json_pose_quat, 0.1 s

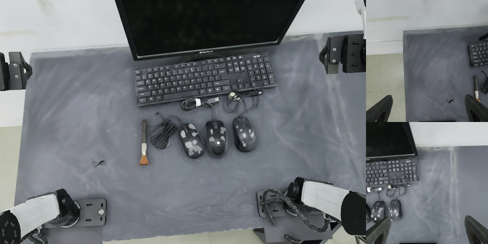R 280 -354 309, 49 -1 -87, 1 -100 1, 94. L 276 347 309, 49 -1 -87, -3 -100 0, 94. Camera -16 -2 821, 31 -1 -95, -5 -100 0
{"right": {"position": [0.280, -0.354, 0.309], "rotation": [0.005, 0.967, 0.009, 0.255], "gripper": 0.094}, "left": {"position": [0.276, 0.347, 0.309], "rotation": [0.003, 0.967, -0.013, 0.254], "gripper": 0.094}}

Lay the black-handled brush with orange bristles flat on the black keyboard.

{"left": {"position": [0.272, 0.340, 0.302], "rotation": [0.006, 0.966, -0.011, 0.256], "gripper": 0.089}}
